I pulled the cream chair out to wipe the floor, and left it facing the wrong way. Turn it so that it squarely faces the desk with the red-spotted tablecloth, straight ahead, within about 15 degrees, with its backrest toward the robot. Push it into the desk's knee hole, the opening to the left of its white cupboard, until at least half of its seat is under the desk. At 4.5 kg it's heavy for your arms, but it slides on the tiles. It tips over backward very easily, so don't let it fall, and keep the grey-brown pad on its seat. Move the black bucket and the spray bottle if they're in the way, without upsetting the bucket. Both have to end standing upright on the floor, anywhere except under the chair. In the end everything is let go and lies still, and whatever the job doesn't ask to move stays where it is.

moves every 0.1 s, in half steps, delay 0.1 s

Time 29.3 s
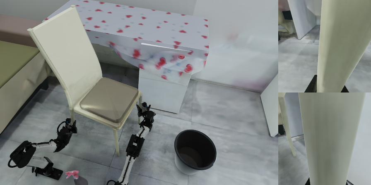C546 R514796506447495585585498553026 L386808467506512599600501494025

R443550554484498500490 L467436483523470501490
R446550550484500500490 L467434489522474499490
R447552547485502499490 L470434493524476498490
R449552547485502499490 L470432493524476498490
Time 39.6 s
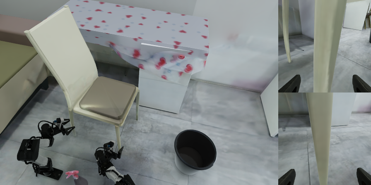C546 R478810419548513587588494453093 L387805459585499553553496415080

R505472546523490501486 L508516508497500505492
R505470546525490500486 L509518510497498505492
R501472541523490501475 L507518511497498505486
R500468535523490501482 L507520511495498505490
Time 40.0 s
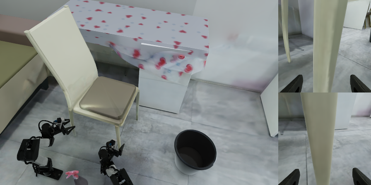C546 R481812425549508587587493452071 L388805459585500553553497415068

R496464526521490503460 L504518509495498505460
R494468518517492504460 L504518507497500505460
R493474512513492503460 L503516505497500503460
R494478510509492502472 L506514501497502503472
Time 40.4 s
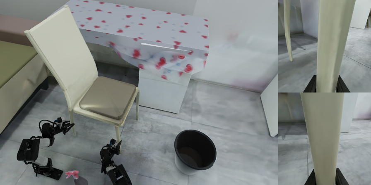C546 R480810427547504588588496454024 L388806460584501555555498416028

R498478509509494504476 L506514501496502501473
R498478509509496504476 L506514501494502501473
R498480509509496504476 L506514501494504501490
R498480509509496504490 L506514501494504499490
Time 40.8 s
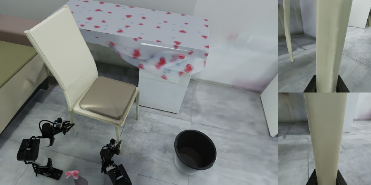C546 R480810427546504588589495454024 L388806460584501555555500416028

R497480507509496504490 L506514501492502500490
R495480505509496504490 L504514501491502498490
R495480505509498504490 L504514501489502498490
R495482505509498504490 L504514501489502498490
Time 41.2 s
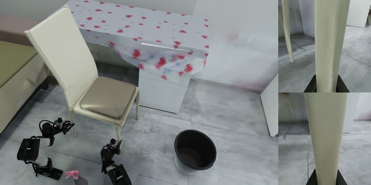C546 R481810427546504589589495454024 L388806460584500554554501416027

R495482503507498504490 L504514501489500498490
R495482503507498504490 L504514499489500498490
R495482503507498504490 L504514499489502498490
R504480509507496504490 L510516491489502498490
